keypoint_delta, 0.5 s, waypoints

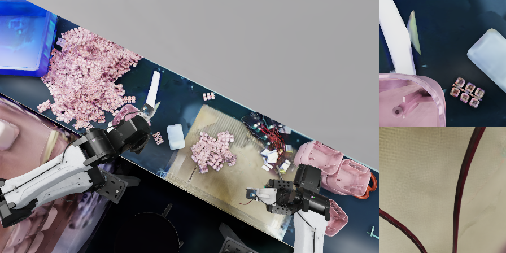R 267 925 -38, -20 98 7, 12 -5 99, 53. L -159 863 167, 22 89 39, 81 6 -58, 3. Camera 1014, 0 98 21, 100 0 0

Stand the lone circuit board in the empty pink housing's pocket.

R524483497453488533476484519 L556499461491496516498496509
